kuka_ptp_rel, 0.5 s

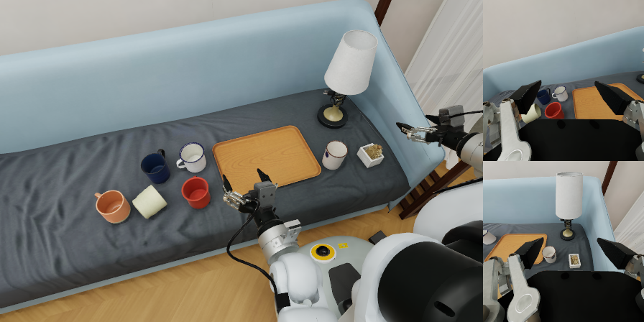R joints -99 78 30 141 17 -37 12, 396 -227 337, 90 1 -45, -1 -100 -3, 99. L joints 109 -68 -31 -127 -3 -2 -18, 388 287 322, 99 8 -12, 4 -96 -26, 99. Camera 12 406 974, 52 -17 -84, -31 -95 0

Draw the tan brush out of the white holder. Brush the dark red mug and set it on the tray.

R: PTP_REL {A1 28.62, A2 -35.31, A3 -17.89, A4 -3.58, A5 69.89, A6 -2.24, A7 53.83}
L: PTP_REL {A1 -2.02, A2 7.49, A3 -3.39, A4 -0.11, A5 5.99, A6 22.84, A7 1.97}
